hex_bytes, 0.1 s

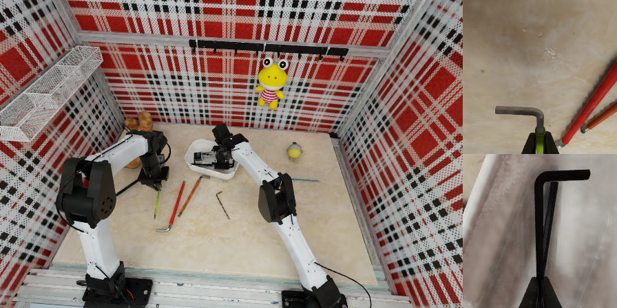R -53 761 552, -38 89 26, -9 -31 95, 6. L -266 734 410, 1 99 -17, 100 0 6, 7. Camera 802, 2 78 63, 100 -3 0

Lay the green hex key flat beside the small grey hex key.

8008008008057F9804F91809801801800800800FFF
